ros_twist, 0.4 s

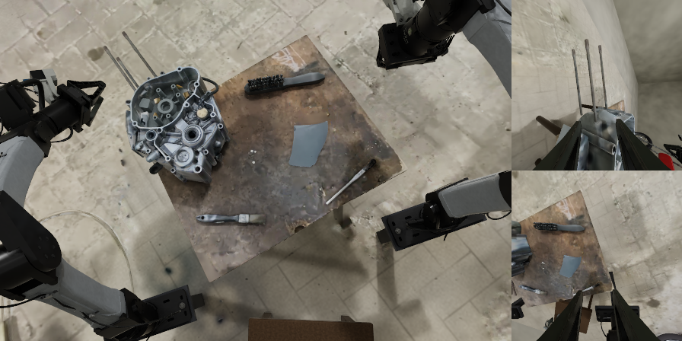R 293 -306 234, 25 8 -97, -12 -99 -11, 40. L 508 284 130, 58 -62 -52, 12 -57 81, 47. Camera -3 -3 843, 28 1 -96, -31 -94 -10

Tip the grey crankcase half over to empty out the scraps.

right_twist: {linear: {x: -0.013, y: -0.081, z: 0.072}, angular: {x: -0.13, y: -0.27, z: 0.08}}
right_gripper: {position: 0.040}
left_twist: {linear: {x: 0.035, y: -0.005, z: -0.040}, angular: {x: -0.29, y: -0.03, z: 0.00}}
left_gripper: {position: 0.046}
